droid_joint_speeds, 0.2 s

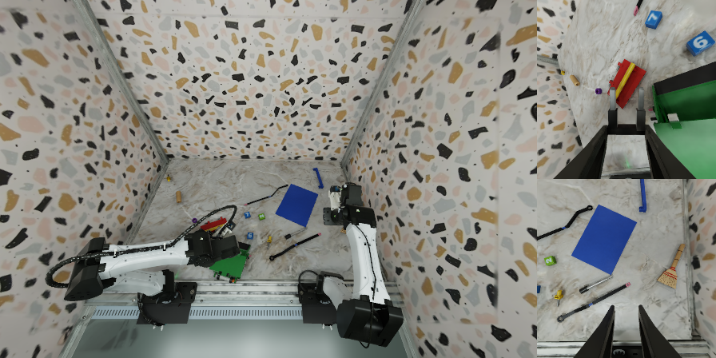R joints -10 60 60 -62 -6 -9, 244 -328 194, 48 1 -88, 1 -100 0, 30. L joints -71 73 50 -63 -39 -30, 169 143 124, 62 16 -77, -46 -72 -51, 47. Camera -133 -52 872, 64 -3 -76, 0 -100 4

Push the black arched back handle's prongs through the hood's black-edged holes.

[0.00, 0.00, 0.00, 0.00, 0.00, 0.00, 0.68, -0.29, 0.00, 0.04, -0.05, -0.16, 0.45, 0.97]
